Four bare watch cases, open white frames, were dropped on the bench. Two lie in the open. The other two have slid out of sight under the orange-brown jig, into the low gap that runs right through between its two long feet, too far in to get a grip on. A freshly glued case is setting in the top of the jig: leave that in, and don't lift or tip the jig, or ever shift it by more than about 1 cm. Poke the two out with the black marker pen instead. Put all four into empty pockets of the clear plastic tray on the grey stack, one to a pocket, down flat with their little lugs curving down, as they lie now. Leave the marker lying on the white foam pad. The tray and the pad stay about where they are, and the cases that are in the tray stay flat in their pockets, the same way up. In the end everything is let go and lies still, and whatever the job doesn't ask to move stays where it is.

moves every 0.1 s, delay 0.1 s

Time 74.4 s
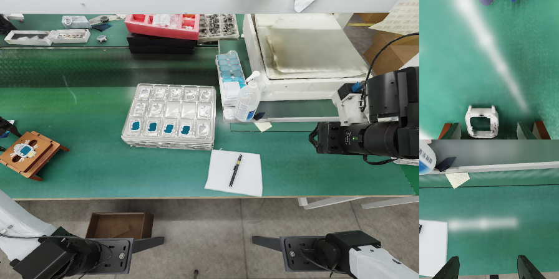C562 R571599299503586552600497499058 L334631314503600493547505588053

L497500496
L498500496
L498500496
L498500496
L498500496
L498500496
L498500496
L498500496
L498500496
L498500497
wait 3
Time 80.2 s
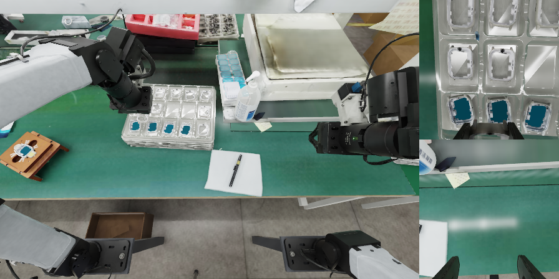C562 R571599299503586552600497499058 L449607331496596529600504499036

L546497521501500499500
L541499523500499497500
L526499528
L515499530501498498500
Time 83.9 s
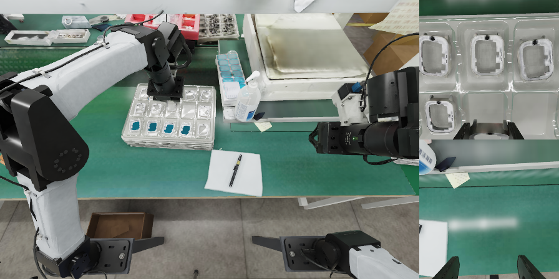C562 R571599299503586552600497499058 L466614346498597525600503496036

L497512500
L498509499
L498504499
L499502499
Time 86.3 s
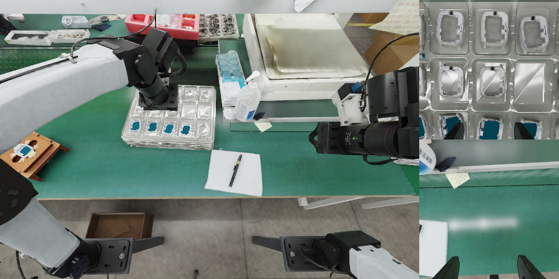C562 R571599299503586552600497499058 L465607333498593537600502499053

L504486460508499501500
L502494479505499501500
L501496491503499501500
L501493498503500501500
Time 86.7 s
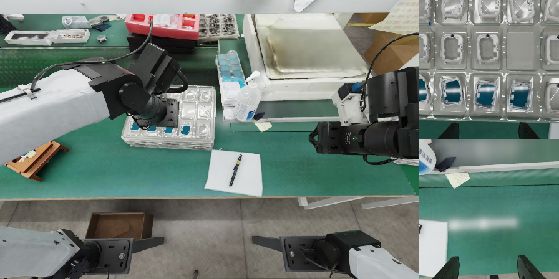C562 R571599299503586552600497499058 L466604321498590543600502500057

L502491499503500501500
L502491498503501501500
L502492498503501501500
L503492498503501501500
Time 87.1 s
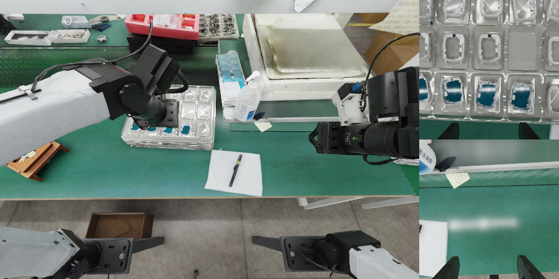C562 R571599299503586552600497499058 L465604321497590543600503501057

L503492498503501501500
L503492498503501500500
L503492498503501500500
L503492498503502500500
L503492498503502500500
L503491498
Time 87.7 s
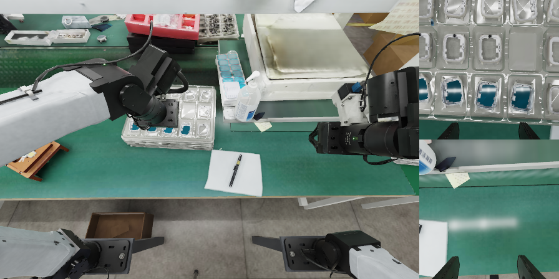C562 R571599299503586552600497499058 L465604321497590543600503501057

L503491498
L503491498502502501500
L503491498502502501500
L503490498503502500500
L503490498503502500500
L503491498503502500500
L503491498502502501500
L503491498
L503490498503502500500
L503490498503502500500
L503491498503502501500
L503491498503502501500
L503491498
L503490498
L503491498
L502491498
L502492499
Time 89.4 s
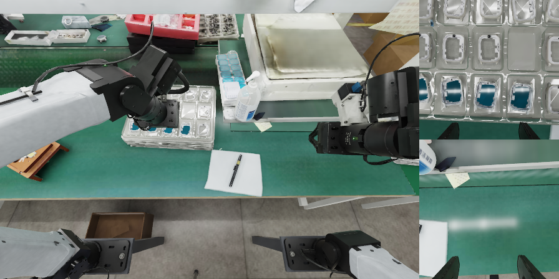C562 R571599299503586552600497499058 L466604321497590544600503501057

L502492499
L502493499
L502493498
L502492499
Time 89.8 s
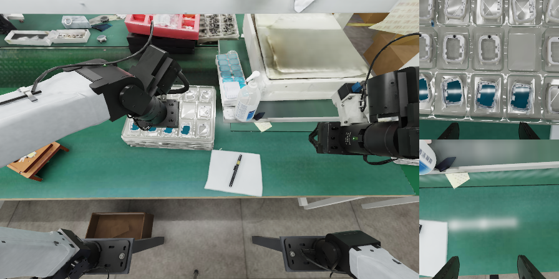C562 R571599299503586552600497499058 L466604321497590544600503501057

L502492499
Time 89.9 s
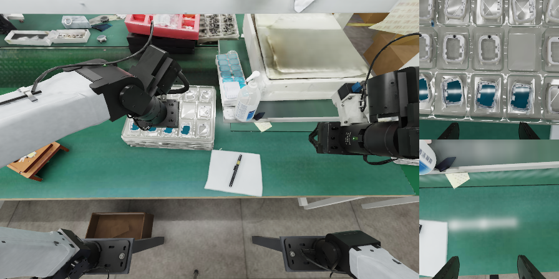C562 R571599299503586552600497499058 L466604321497590544600503501057

done
